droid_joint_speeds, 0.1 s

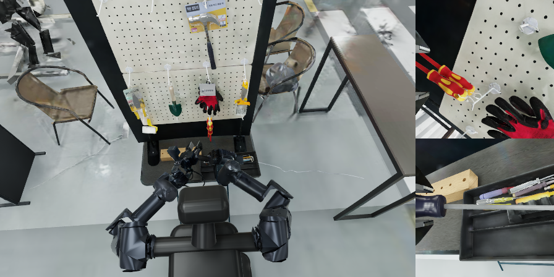R joints -32 -22 50 -101 -152 -52 -58, 514 -44 199, 38 38 -84, -93 17 -34, 33. L joints -15 28 -41 -109 63 4 29, 539 25 327, 91 -39 -14, -27 -82 51, 48. Camera -159 -25 1448, 55 -1 -84, -6 -100 -3

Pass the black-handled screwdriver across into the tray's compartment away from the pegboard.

[-0.10, 0.01, 0.19, 0.15, 0.04, -0.04, -0.07, 1.00, -0.21, -0.04, -0.06, 0.03, -0.01, 0.15, 0.08, 0.55]
